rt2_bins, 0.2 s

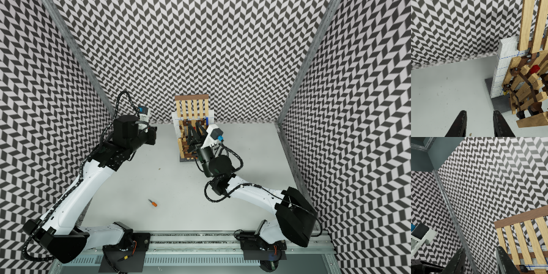R 320 -11 426, 81 37 46, 55 -74 -38, 30. L 371 175 360, 87 -16 -47, -20 -98 -4, 25. Camera -113 -59 887, 63 1 -77, 0 -100 -1

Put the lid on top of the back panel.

0 110 159 90 120 152 119 174 106 146 115 127 128 117 186
